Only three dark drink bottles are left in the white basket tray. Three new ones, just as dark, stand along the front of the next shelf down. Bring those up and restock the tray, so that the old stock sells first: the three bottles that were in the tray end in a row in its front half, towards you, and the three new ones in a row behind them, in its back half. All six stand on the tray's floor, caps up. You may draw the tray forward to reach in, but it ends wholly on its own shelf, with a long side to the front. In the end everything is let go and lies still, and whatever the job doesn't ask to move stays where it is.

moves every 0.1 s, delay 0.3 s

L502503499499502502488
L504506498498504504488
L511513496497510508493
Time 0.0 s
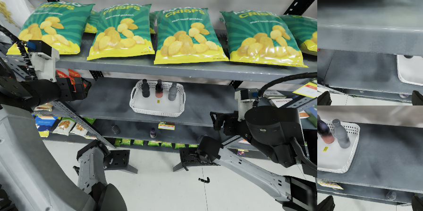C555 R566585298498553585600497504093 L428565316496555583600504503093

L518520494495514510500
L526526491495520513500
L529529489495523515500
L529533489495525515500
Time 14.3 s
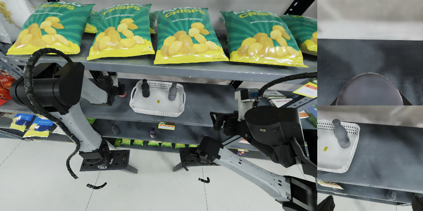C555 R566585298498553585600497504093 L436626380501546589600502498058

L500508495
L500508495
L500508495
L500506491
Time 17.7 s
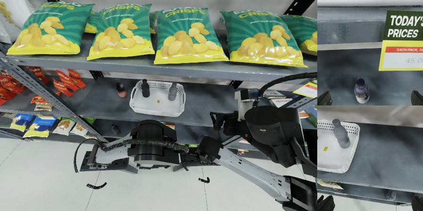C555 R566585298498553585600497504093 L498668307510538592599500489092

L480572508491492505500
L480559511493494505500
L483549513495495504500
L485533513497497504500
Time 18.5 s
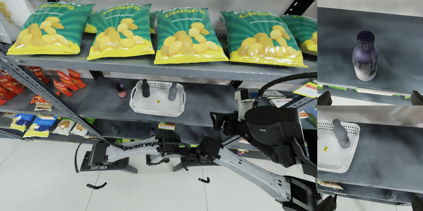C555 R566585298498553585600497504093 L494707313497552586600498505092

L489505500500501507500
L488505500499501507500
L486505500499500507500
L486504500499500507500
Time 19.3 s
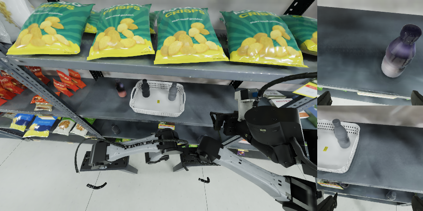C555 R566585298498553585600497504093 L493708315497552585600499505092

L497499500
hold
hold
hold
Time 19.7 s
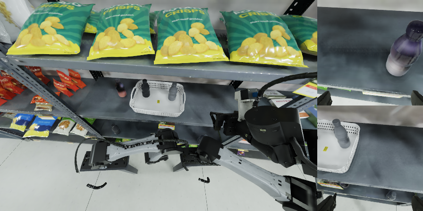C555 R566585298498553585600497504093 L492709314495552585600502504092

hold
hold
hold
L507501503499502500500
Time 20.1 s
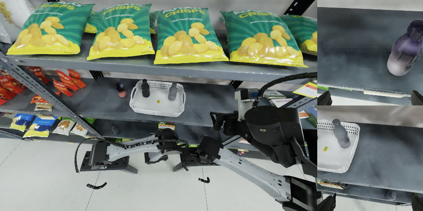C555 R566585298498553585600497504093 L491709314495552585600503504092

L513502505498504499500
L521505512497506499500
L529508517496509498500
L536511524497511497500
L540512528497514497500
L540512530499515497500
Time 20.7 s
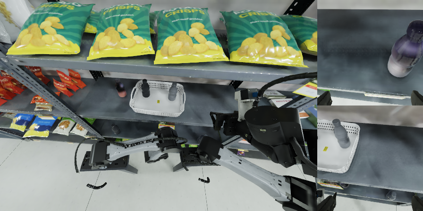C555 R566585298498553585600497504093 L493710317495553585600506502092

L539511530500515497500
L536510530502514497500
L532509529502512497500
L526507527502510497500
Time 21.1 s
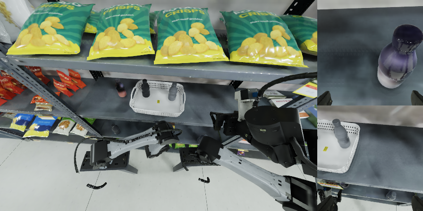C555 R566585298498553585600497504093 L500715327502555584600506494092

L522505524502508496500
L519502518502506495500
L516501512501505495500
L514499507501504495500
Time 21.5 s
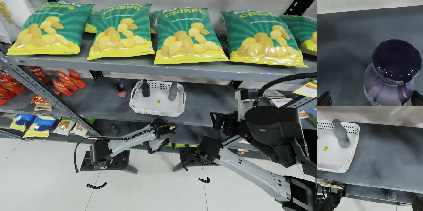C555 R566585298498553585600497504093 L504719335506554584599508488092

L513497505501504495500
L513496504501503495500
L513496503501503494500
L513496503501502494500
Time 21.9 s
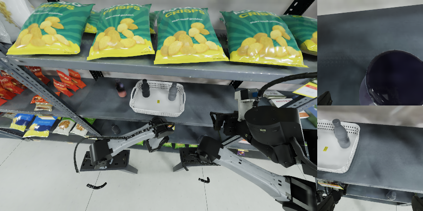C555 R566585298498553585600497504093 L505720338507554584599509486092

L513496503501502494500
L511496503501502495460
L508497502501502496460
L504498501501501498460
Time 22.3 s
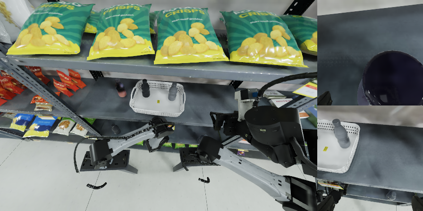C555 R566585298498553585600497504093 L506720338509554584599507485092

L501499500500500499460
L501499500500500499460
L501499500500500499460
L501499500500500499460
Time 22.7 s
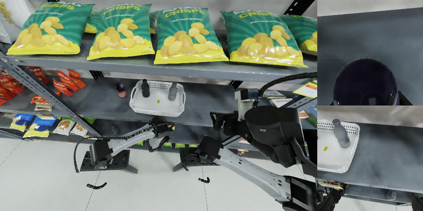C555 R566585298498553585600497504093 L508719338511553584599505484056

L501496501
L501493501
L502490501
L503486502
L504486503
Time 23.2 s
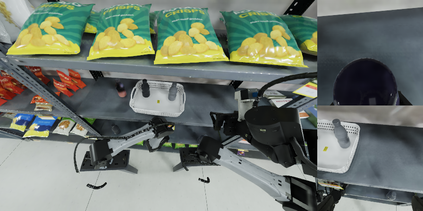C555 R566585298498553585600497504093 L508719338512553584599504484056

L507486505
L510486507
L510486507502499498490
L510486508502499498490
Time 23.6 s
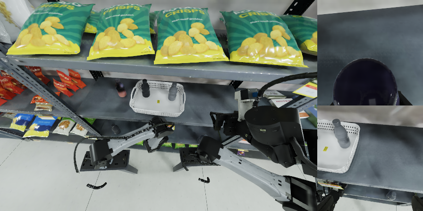C555 R566585298498553585600497504093 L506719337512554583598505483056

L510486508502499498490
L510487508503499498490
L509489507503499498490
L504493504
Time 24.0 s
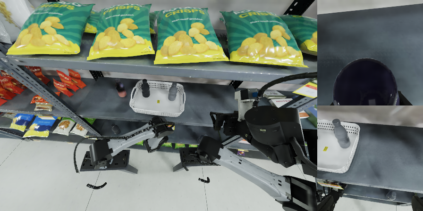C555 R566585298498553585600497504093 L506719337512555583598505482056

L499498502
L498499501
L498499501
L498499500
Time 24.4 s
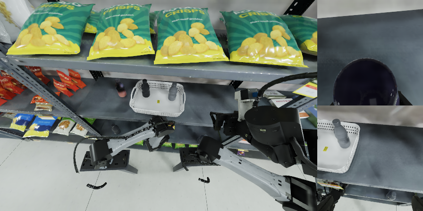C555 R566585298498553585600497504093 L508716338513554583598504482056

L498499500
hold
hold
hold
hold
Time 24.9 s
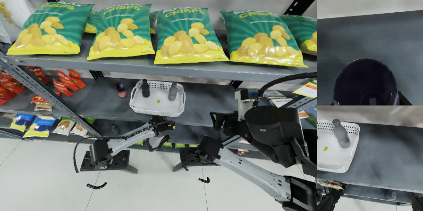C555 R566585298498553585600497504093 L508716338512553584599504483056

hold
L497497499500497498490
L493494498501493496490
L488488494501489493490
L484484490501485491490
L480478482501483490490
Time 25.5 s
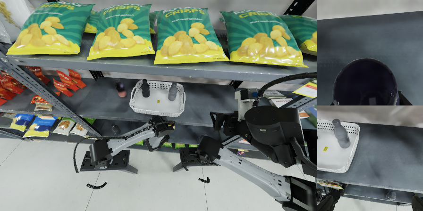C555 R566585298498553585600497504093 L507716338510553584599504486056

L477475477501481489490
L469474472500481490490
L463475469500481492490
L457470463499485498490
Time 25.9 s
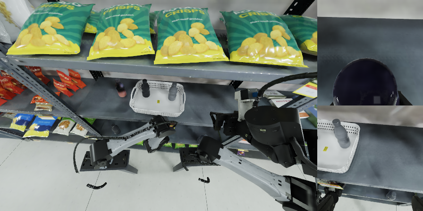C555 R566585298498553585600497504093 L502710333503552586600497499056

L455464457499490503490
L464448454499499510490
L474436455500507515490
L491426463502513516490
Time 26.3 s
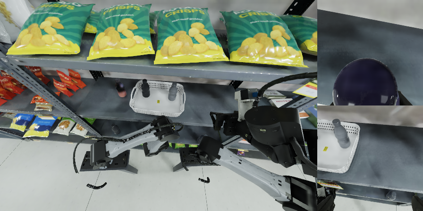C555 R566585298498553585600497504093 L493699322496554584599492510056

L501423470504516517490
L508424478507517516490
L511426483508518517490
L515428488511518516490
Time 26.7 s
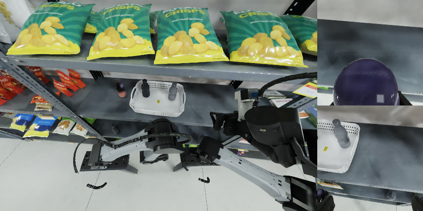C555 R566585298498553585600497504093 L494675308506554584600496495056

L520429492513517515490
L524428497515513512490
L526427499515511510490
L527424506515506506490
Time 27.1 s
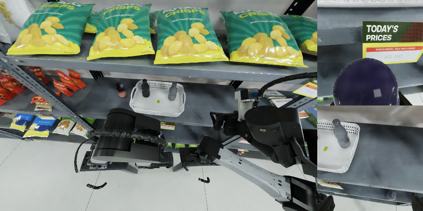C555 R566585298498553585600497504093 L505648303523547585597496476056

L528421511515503503490
L524421521514497501490
L519422531513493499490
L509432549510489500490
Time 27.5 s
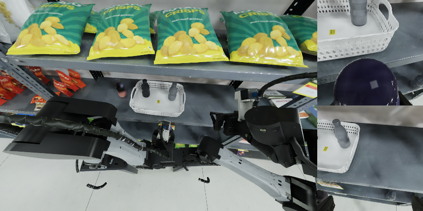C555 R566585298498553585600497504093 L516623302533535588594496466056

L502443561507487501490
L494468573503488506490
L492487577498491508490
L492513576492498512490
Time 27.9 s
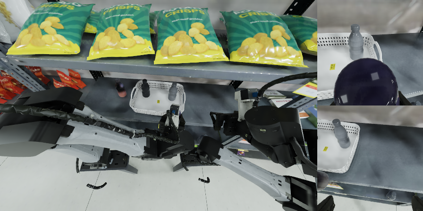C555 R566585298498553585600497504093 L520601316524524594597494477056

L495531574487503514490
L497540569484509512490
L498540565483512508490
L501533558484515503490
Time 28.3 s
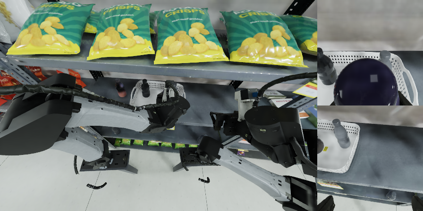C555 R566585298498553585600497504093 L511600343505528596600503494056

L505527552486516499490
L510521544488516496490
L513519539490516495490
L513519532492514494490
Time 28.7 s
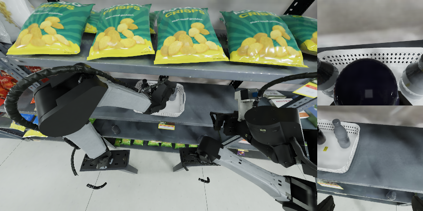C555 R566585298498553585600497504093 L502612363503544590599510491056

L512520527494512494490
L513520517496510495490
L516518511498508495490
L518510508501507494490
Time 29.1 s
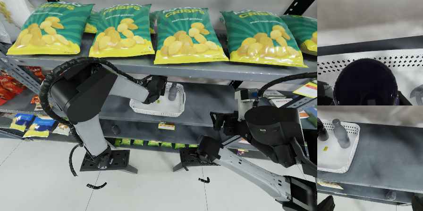C555 R566585298498553585600497504093 L500619373510553584598508484056

L517505508502506494490
L515502507502505495490
L513502505501505496490
L512502504500505496490
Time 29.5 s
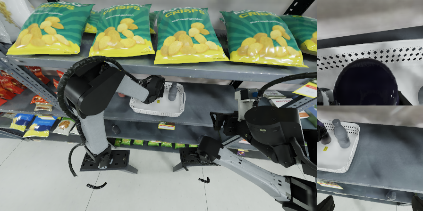C555 R566585298498553585600497504093 L500625374512555583598507481056

L512502504500505496490
L512502504500505496490
L512502504500505496490
L510502504500504497490
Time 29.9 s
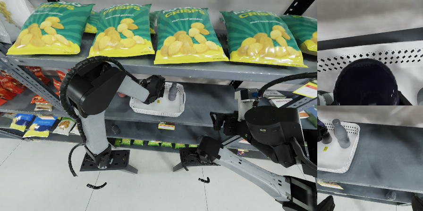C555 R566585298498553585600497504093 L501625375513554583598507481056

L507502503499503498490
L505501502
L502502500
hold
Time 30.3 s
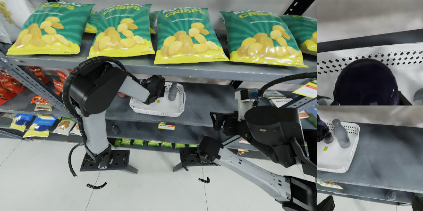C555 R566585298498553585600497504093 L503625376516553583598504479056

L499502499
L499502499
L499502499
L499502499
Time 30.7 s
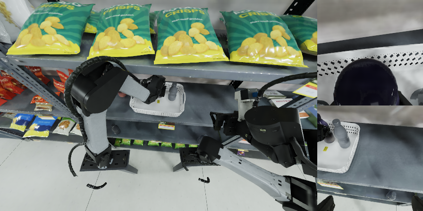C555 R566585298498553585600497504093 L504625376518553583597503477056

L498502499
L499502499
hold
L499502499
L499502499
L499502499
L499502499
L499502499
L499502499
L499502499
L499501499500500500526
L499501499500500500526
L499501499500500500523
hold
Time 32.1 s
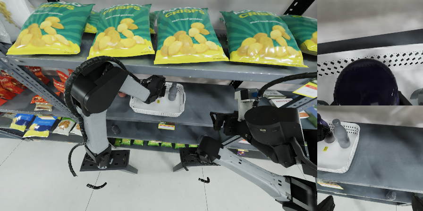C555 R566585298498553585600497504093 L504625376518553583597503477057

hold
hold
hold
L497499496499499500500
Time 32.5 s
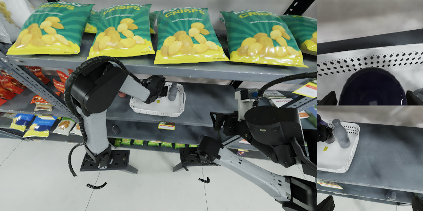C555 R566585298498553585600497504093 L504625376518553583597503477080

L496498492
L493493481499497501500
L492487471499497501500
L495475459501496500500
L501468451502496500500
L514469446502497500507
L522473445502497500507
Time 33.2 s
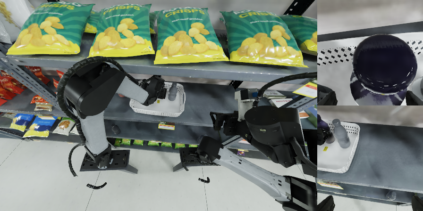C555 R566585298498553585600497504093 L502625369517556581597503478080

L532483457501498501500
L536491468501498502500
L530497490501496502500
L525502506501495502500
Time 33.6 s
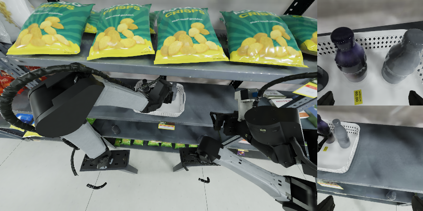C555 R566585298498553585600497504093 L512615351521553582597501474087

L511507511501495503500
L502507511501496503500
L498501507501497502500
L498497506502497501500
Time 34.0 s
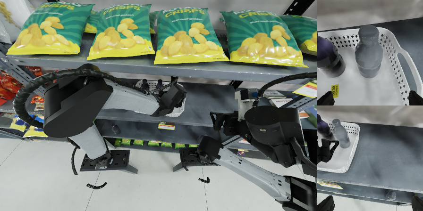C555 R566585298498553585600497504093 L522616349521554582597501474087

L499495505502497501500
L500495505502497501500
L500496505502497501500
L499497504502498501500
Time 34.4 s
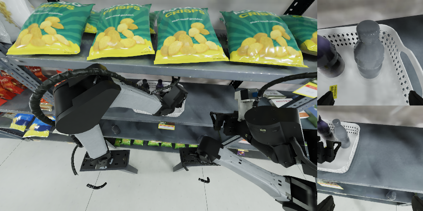C555 R566585298498553585600497504093 L522617350520554581597502475087

L498498502
L498499501
hold
hold
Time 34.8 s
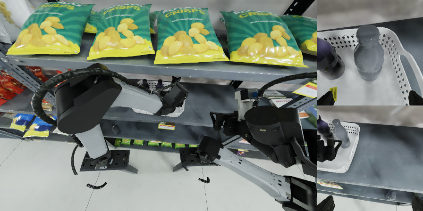C555 R566585298498553585600497504093 L522616351519553583597503476087

hold
hold
L503501505
L506502510500502500500
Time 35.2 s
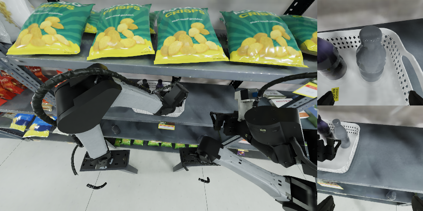C555 R566585298498553585600497504093 L522616351518553583597503477087

L508508522
L510512532
L513515537
L515514536500503498500
L515510529500503498500
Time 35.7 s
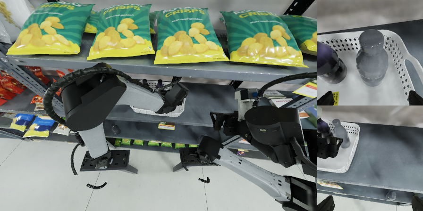C555 R566585298498553585600497504093 L522619357515553583598505479087

L514507524501503497500
L512504516501504497500
L509503511500504497500
L508501506500504498500
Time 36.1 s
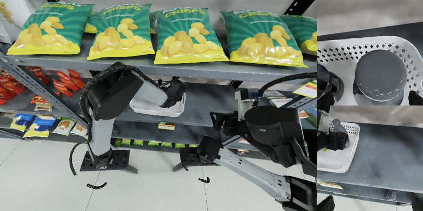C555 R566585298498553585600497504093 L525624368514554583598506480087

L508498503500503497500
L507498501500503497500
L507499500500503498500
L506499500500503498500
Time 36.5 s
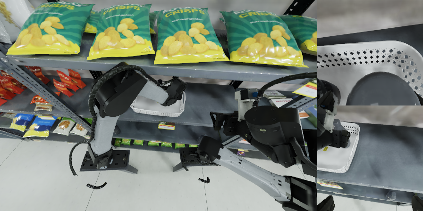C555 R566585298498553585600497504093 L525625370514554583598506480087

L506499500500503498500
L506499500500503498460
L504499501501502498460
L502500501501501499460
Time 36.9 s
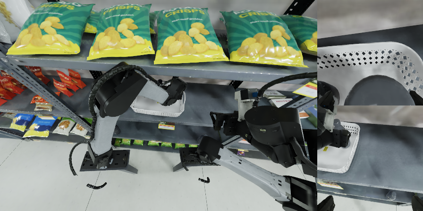C555 R566585298498553585600497504093 L526625370515554583598505479087

L501500501500500499460
L500500500500500499460
L500500500500500499460
L500498500
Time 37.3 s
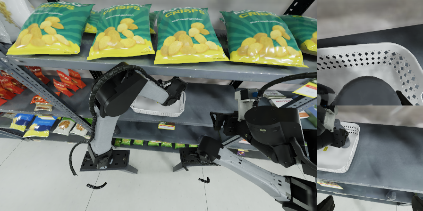C555 R566585298498553585600497504093 L527625370517554583597505477056

L499496499
L500492500
L500487500
L500487500
L500488500
L500488500
L500488500
L500488500
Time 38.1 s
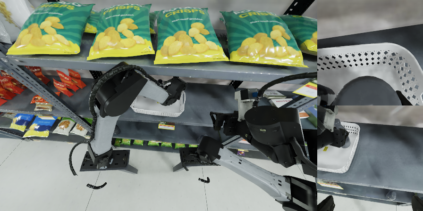C555 R566585298498553585600497504093 L527625370518554582597504476056

L500488500
L500488500
L500488500
L500489500
L500489500
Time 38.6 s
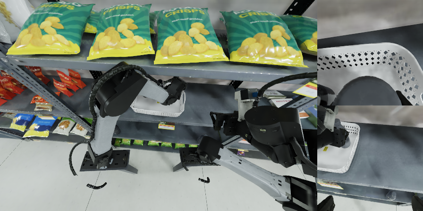C555 R566585298498553585600497504093 L527625370517555582597505476056

L501489501502499498490
L502489502503499497490
L502491502503499497490
L502493502503499498490
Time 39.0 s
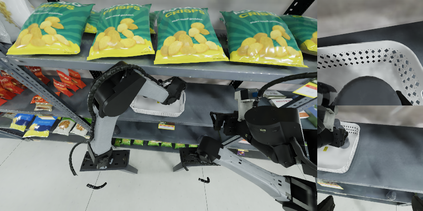C555 R566585298498553585600497504093 L526625370517556581597506476056

L502495502
L502496502
L501496502
L500497502
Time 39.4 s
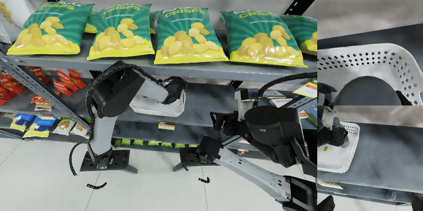C555 R566585298498553585600497504093 L526623370517555581597505476056

L499499501
hold
hold
hold
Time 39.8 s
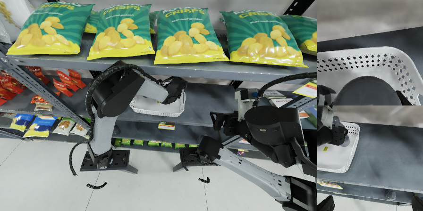C555 R566585298498553585600497504093 L527622370517554582597504477056

L499502500
L499502500
L500502499
L498499497
L495497495499499499490
L489492486
L483489478498499498490
L474487467
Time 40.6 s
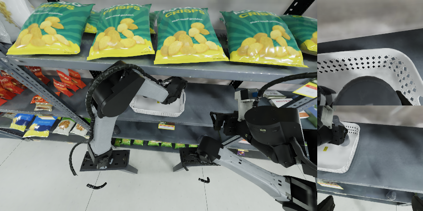C555 R566585298498553585600497504093 L527622371517553583597504478056

L468487460497499499490
L460492458498498501490
L454498459498497502490
L454508467498496504490
